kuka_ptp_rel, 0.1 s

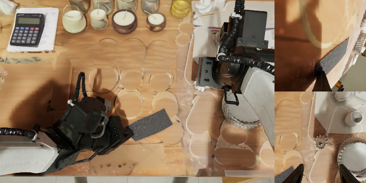R joints -7 81 56 -36 0 0, 341 -262 134, 48 -6 -87, -13 -99 0, 62. L joints -40 95 23 25 20 -70, 222 -40 12, 28 -68 -68, 26 -63 73, 0. Camera 34 -65 626, 47 0 -88, 0 -100 0

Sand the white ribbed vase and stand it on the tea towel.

R: PTP_REL {A1 -0.05, A2 1.30, A3 -0.59, A4 1.75, A5 -0.03, A6 -0.05}
R: GRIP(62.0)
L: GRIP(0.4)
